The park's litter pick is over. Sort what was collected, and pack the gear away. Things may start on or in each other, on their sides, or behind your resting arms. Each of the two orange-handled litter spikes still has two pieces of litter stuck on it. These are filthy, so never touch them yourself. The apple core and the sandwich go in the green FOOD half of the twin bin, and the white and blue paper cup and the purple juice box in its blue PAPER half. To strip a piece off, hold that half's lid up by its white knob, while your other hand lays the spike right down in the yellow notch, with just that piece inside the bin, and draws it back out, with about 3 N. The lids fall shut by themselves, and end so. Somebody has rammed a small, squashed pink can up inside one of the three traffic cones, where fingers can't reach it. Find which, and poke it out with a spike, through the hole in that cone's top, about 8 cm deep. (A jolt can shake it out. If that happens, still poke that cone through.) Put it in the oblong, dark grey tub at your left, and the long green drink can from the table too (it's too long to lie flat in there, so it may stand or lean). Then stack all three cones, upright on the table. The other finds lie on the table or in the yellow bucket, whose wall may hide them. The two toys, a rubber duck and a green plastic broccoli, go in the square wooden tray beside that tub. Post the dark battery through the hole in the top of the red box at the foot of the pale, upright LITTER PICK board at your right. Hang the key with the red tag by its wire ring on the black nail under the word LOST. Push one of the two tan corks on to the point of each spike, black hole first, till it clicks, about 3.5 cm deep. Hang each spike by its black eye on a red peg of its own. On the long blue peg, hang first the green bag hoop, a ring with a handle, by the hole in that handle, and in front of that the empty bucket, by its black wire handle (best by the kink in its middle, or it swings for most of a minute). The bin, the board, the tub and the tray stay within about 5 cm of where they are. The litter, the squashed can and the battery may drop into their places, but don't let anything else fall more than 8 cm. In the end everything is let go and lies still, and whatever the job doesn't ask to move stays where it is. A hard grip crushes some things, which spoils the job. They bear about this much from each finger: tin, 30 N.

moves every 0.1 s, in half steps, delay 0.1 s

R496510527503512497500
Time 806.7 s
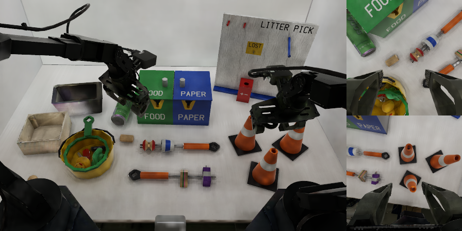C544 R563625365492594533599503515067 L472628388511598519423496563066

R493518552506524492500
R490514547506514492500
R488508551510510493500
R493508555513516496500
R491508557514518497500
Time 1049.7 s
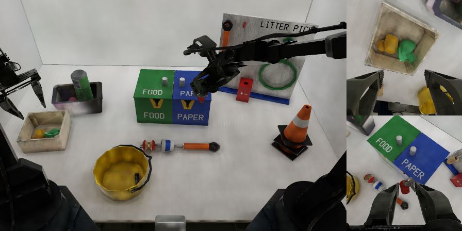C544 R523625406463581546579501562034 L393639398530594487419518445065

R507526493494502497500
R506524492494502497500
R506526492494502497500
R506526492494502497500
R503524494
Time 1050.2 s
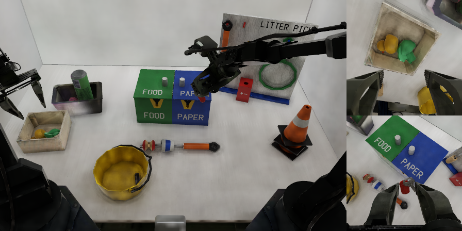C544 R523625406464581546579500561034 L393639398530594487419518445065

R503520497
R503514497
R500508497
hold
hold
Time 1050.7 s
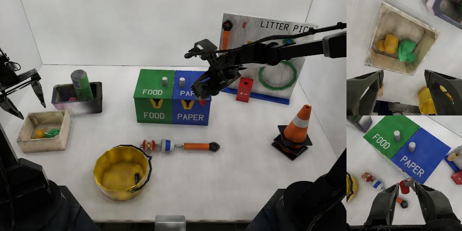C544 R524627405465582545579501561034 L393639398530594487419518445065

R515496513503510506500
R531490526507520510500
R542484534511526511500
R549480539514528511500
R549476541517528511500
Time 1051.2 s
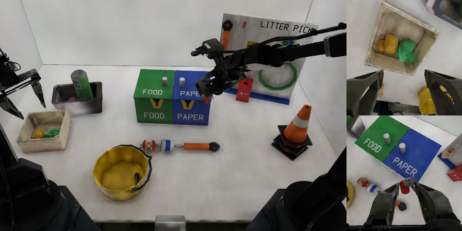C544 R528628409467580551585503552034 L393639398530594487419518445065

R549474544520528511500
R546476541521526510500
R542476537523526509500
R539480534524524507500
R538482533524524507500
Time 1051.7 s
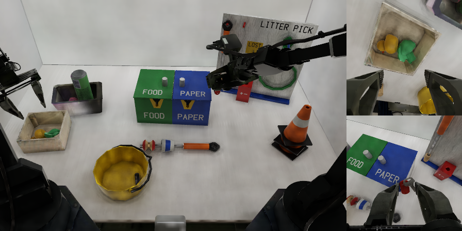C544 R538626416473570566594503534034 L393639398530594487419518445065

R538482533525524509500
R538488533524520507500
R535494530523518506500
R532496527520520506500
R532496527518522510500
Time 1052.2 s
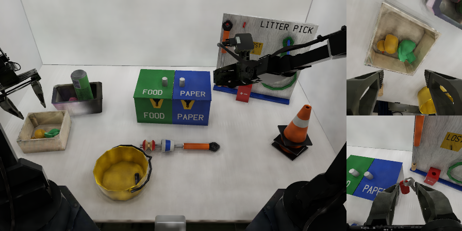C544 R545624423483556581598506517034 L393639398530594487419518445065

R532496527517524511500
R534498526517524511500
R534498526517526511500
R534498526515526510500
R532496524517524509500
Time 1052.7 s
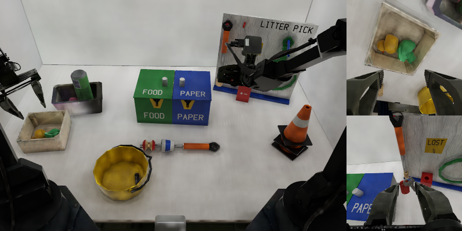C544 R551624429494544590599513500034 L393639398530594487419518445065

R530494527520524509500
R529490530521524510500
R527492530520522509500
R525486531521522507500
R525486531523522506500
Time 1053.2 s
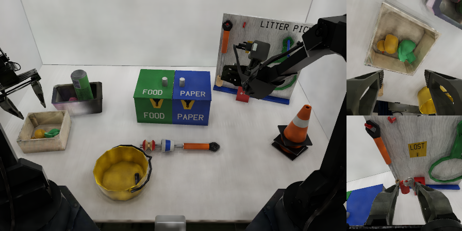C544 R558626433509533594596521484034 L393639398530594487419518445065

R522484531524522507500
R518486533525522506500
R515486533524520504500
R506488523517512503500
R501488521510504501500
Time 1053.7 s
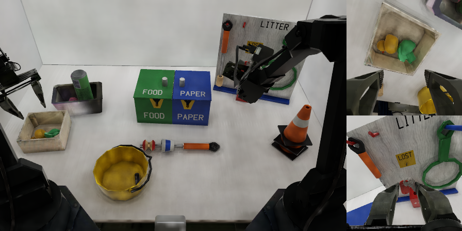C544 R564626439524520595591528471034 L393639398530594487419518445065

R497490523
R500490523
R501490521
R504490518
R504490518506500500500
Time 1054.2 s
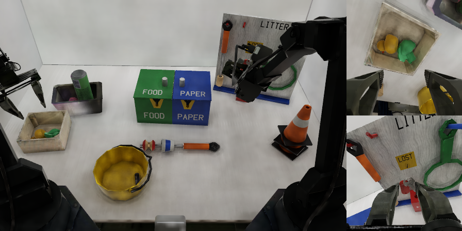C544 R564626442525518595591529470034 L393639398530594487419518445065

R504490518
R504488518
R503486514
R501488510
R497486508
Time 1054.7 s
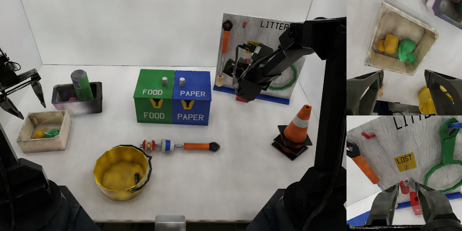C544 R565626444526517595591529470034 L393639398530594487419518445065

R499486507
R499488507
R501486507
R500490506
R500492503
R500492503
R499494501
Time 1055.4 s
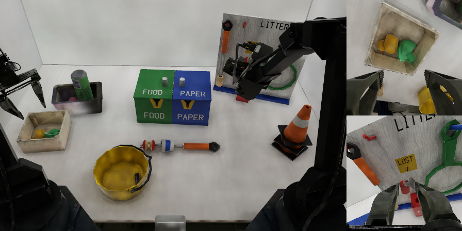C544 R565625445525516595591530471034 L393639398530594487419518445065

R499496501
R500494500
R500496500
hold
R500496500
R500496500
R500496500
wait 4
R504488507500504500500
R510474513500506500500
R508476511
R506488506
R506498503
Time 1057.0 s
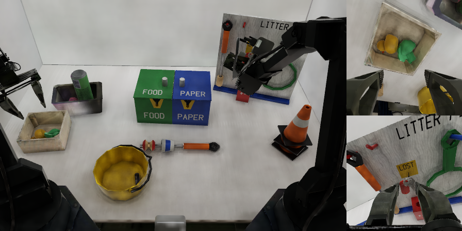C544 R566622447527516595590530469034 L393639398530594487419518445065

R503496503
R503500506
R503502509
R501504507
R503510509
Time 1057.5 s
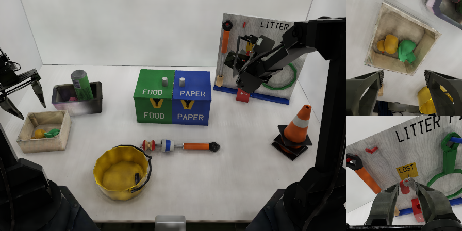C544 R566621448528515595590531469034 L393639398530594487419518445065

R503514509
R503516509
R501520504
R499520501
R499520499
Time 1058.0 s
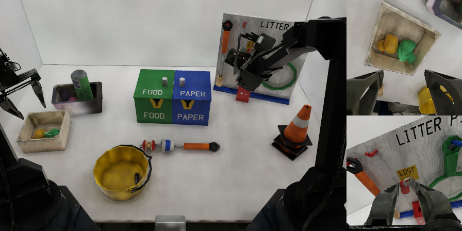C544 R567620449528514595590531469034 L393639398530594487419518445065

R497520500
R500514500
R500508500
hold
hold
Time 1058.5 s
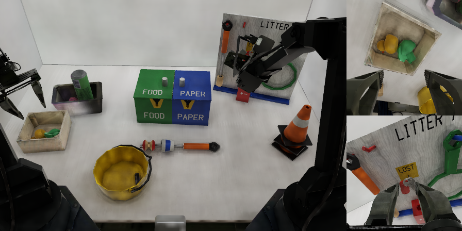C544 R567622449528515595590530469034 L393639398530594487419518445065

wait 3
R500502503
R500506506
R503506506
R501504504
hold
hold
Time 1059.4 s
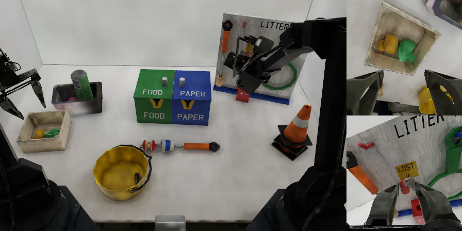C544 R567623450528516595590529469034 L393639398530594487419518445065

hold
R500500503
R501502504
R503500506
R504502507
R501504504
hold
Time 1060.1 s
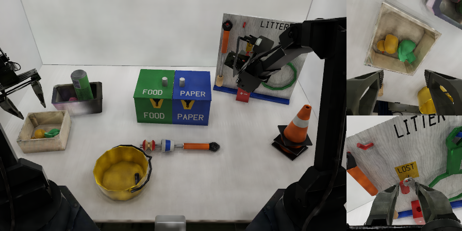C544 R567623451528515595590529469034 L393639398530594487419518445065

R501502504
R500502508
R501504510
R501504507
R503502509
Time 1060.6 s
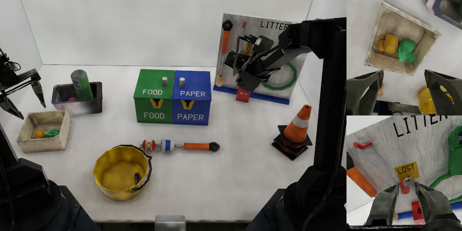C544 R568624453528516595590529469034 L393639398530594487419518445065

R501504510
R503504511
R503502509
R501502504
hold
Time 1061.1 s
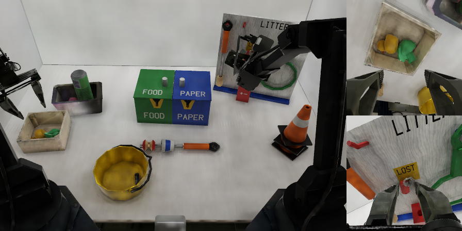C544 R568624455528516595590529468034 L393639398530594487419518445065

hold
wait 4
R500500500500500500514
R501500499500500500512
R501500499500500500508
hold
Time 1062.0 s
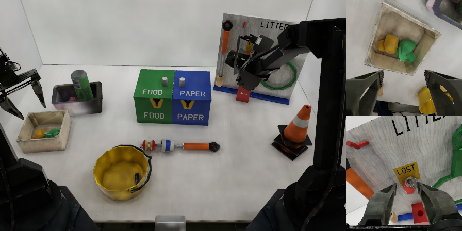C544 R568624455528516595590530469045 L393639398530594487419518445065

hold
hold
R489494472
R482490442
R471484428
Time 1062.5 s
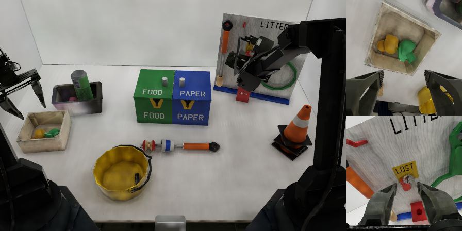C544 R569625451529516594590529467045 L393639398530594487419518445065

R461480432494492508500
R461486435487484515500
R461490440483478523500
R458496446480476522500
R455500446477476522500
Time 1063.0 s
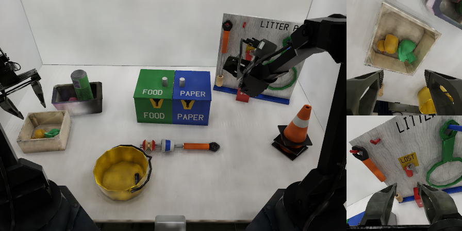C544 R561623439518525595589537473045 L393639398530594487419518445065

R455502446474476522500
R457502445473476521494
R458504443472476520494
R457506442469478517489
R455508440467478515489
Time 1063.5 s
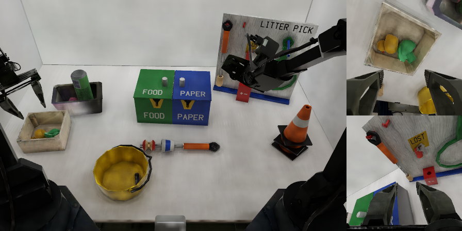C544 R550622427493546589585549481037 L393639398530594487419518445065

R454510442466484517490
R457510445466488517495
R454512445463492520500
R447512446462494521500
R437510444466490517500
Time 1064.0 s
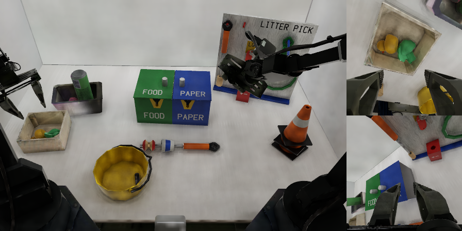C544 R542624415479566572578556472027 L393639398530594487419518445065

R431508444469486514500
R435508449473486510500
R435510449476484504500
R432516446476480498500
R434514450479476496500
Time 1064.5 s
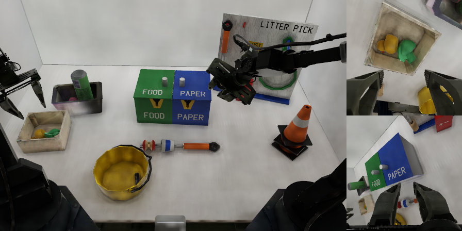C544 R531626405469577556577555467027 L393639398530594487419518445065

R434520450479474493500
R434528447477474491500
R440528450477478491500
R438528449477476489500
R438530449477476486500
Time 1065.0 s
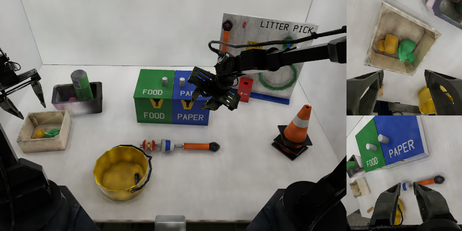C544 R519629395465586537584546472027 L393639398530594487419518445065

R441528452480476486500
R438526451482476484500
R438528449482476481500
R442526450483478483500
R441526449485476482500
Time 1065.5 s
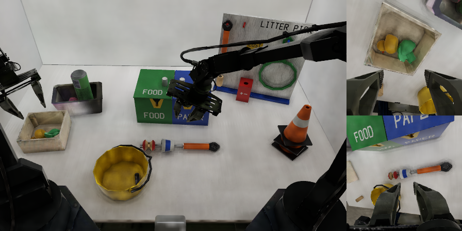C544 R505635384472594517593531482027 L393639398530594487419518445065

R438526449486476480500
R444526452486476480500
R440524447489476480500
R440526447489478477500
R442526447492478477500
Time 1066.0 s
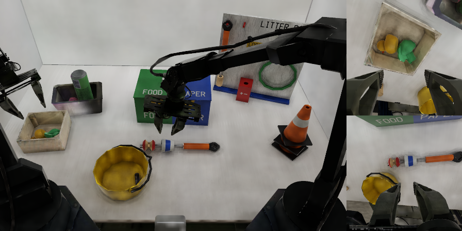C544 R495639375483598506598517493027 L393639398530594487419518445065

R440526444494478477500
R438526446496478476500
R437524444496478476500
R456516462497484483500
R465514467499488487500
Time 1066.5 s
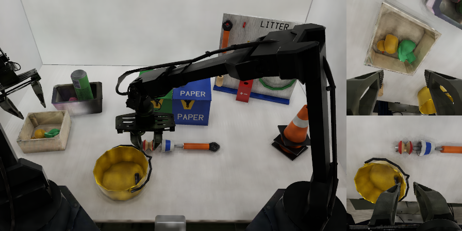C544 R482645364501600500600499509027 L393639398530594487419518445065

R469512474500490489500
R468512470503490489500
R471510467501490490500
R475508474501492493500
R480504480501494493500
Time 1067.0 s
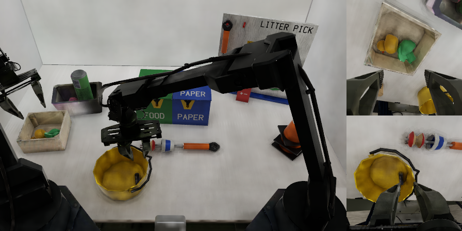C544 R476647360508600501599492514027 L393639398530594487419518445065

R485504484500494494500
R486504483500494494500
R486502483501494496500
R485500484
R486502483500496497500
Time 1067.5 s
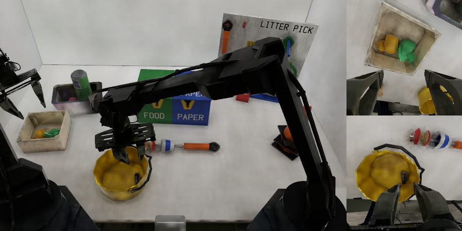C544 R474648358511599502598489517027 L393639398530594487419518445065

R489502486
R492500489
R493498490
R494496491
R494498491
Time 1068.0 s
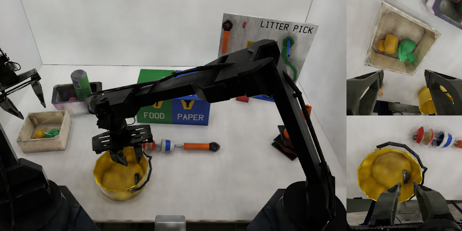C544 R473649357512599502598488517027 L393639398530594487419518445065

R496498493
R499500496
hold
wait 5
R503524500
R507548501
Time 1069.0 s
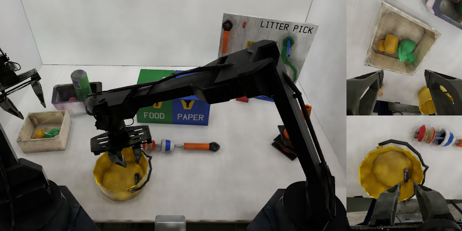C544 R472649356512599502598488518027 L393639398530594487419518445065

R508544500
R514544500
R514544500
R516546502
R517538503
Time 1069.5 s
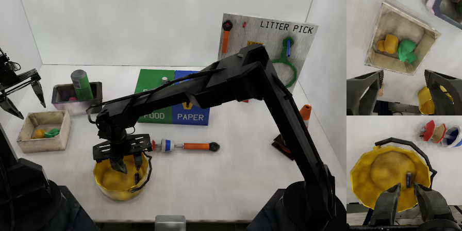C544 R472657356511599502598489519027 L393639398530594487419518445065

R517532503
R517528503
R517524503
R516520504
R514518506
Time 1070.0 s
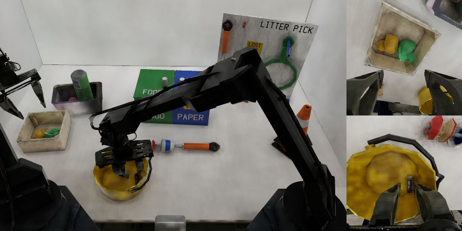C544 R472662356511599503598489519027 L393639398530594487419518445065

R517520506
R517518506
R516516504
R516514504
R516510504
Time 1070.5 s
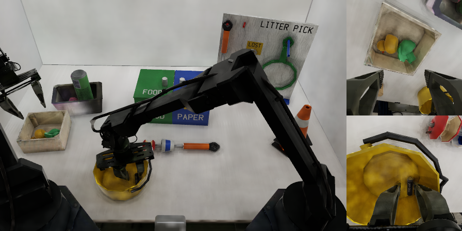C544 R472665356511599503598489519027 L393639398530594487419518445065

R517508506
R516508504
R516508507499502496495
R516508504499502496495
R510504504500500497490
R507502504500500497490
R504500501500500500490
